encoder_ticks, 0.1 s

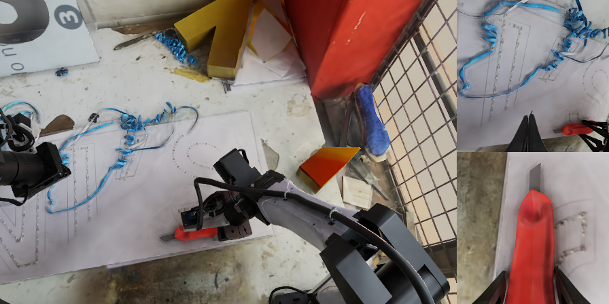R joints 29 90 40 -28 -28 -63, 197 -28 87, -7 51 -85, 99 11 -2, 48. L joints 14 93 76 -63 20 -4, 330 256 206, 24 -28 -93, 25 -91 34, 0. Camera 48 -37 873, 38 -6 -92, -15 -99 0
2376,3074,2502,1734,1725,1327,48,2208,3110,2907,1336,2274,1998,0

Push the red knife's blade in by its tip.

2377,3071,2510,1725,1724,1325,20,2208,3110,2907,1336,2274,1998,0
